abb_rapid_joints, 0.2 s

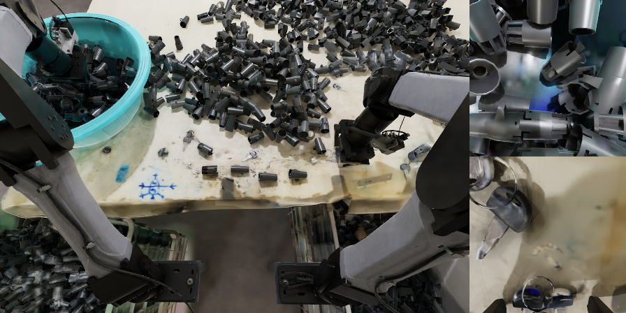R joints -18 110 69 -51 1 76, 311 -284 18, -4 1 -100, -100 6 4, 66. L joints 27 136 127 -58 1 21, 494 445 104, 34 17 -92, 12 -98 -14, 39. Camera 52 2 563, 42 1 -91, 1 -100 -1
T_ROB_R: MoveAbsJ [-17.7,109.7,69.1,-50.8,1.1,75.7], vmax, fine, tool0;
T_ROB_R: g_MoveTo 66.0;
T_ROB_L: MoveAbsJ [27.1,135.8,126.8,-57.7,0.6,21.4], vmax, fine, tool0;
T_ROB_L: g_MoveTo 39.2;

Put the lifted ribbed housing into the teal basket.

T_ROB_R: MoveAbsJ [-17.9,109.7,67.9,-48.1,0.9,74.8], vmax, fine, tool0;
T_ROB_R: g_MoveTo 66.5;
T_ROB_L: MoveAbsJ [26.9,133.8,124.9,-55.4,0.5,21.2], vmax, fine, tool0;
T_ROB_L: g_MoveTo 0.0;
